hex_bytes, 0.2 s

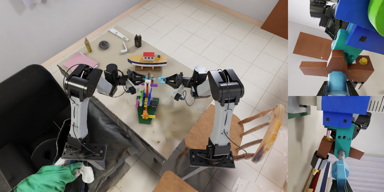R 116 755 570, -98 6 17, -7 -99 -9, 10. L -6 754 582, 99 8 15, -3 95 -31, 24. Camera 857, 0 85 53, 100 1 0

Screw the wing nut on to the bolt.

8017FB803800800800FFF800800800800800800FFF
